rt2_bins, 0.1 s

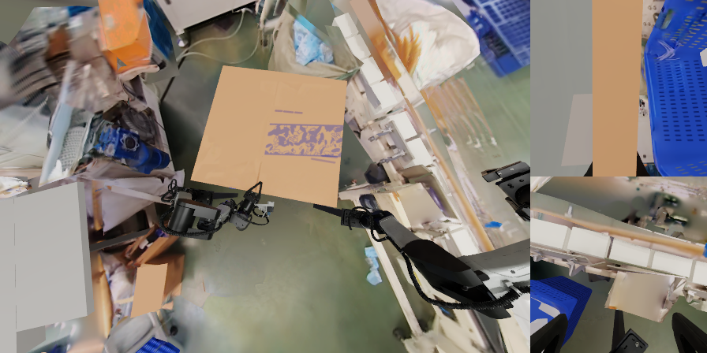R 171 -623 1168, 33 -38 -87, -74 -67 1, 93. L 103 81 937, 92 -39 -4, -4 1 -100, 15. Camera 67 8 1631, 11 8 -99, 13 -99 -6

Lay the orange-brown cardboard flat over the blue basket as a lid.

0 128 128 128 128 128 128 0 128 128 119 128 129 129 255
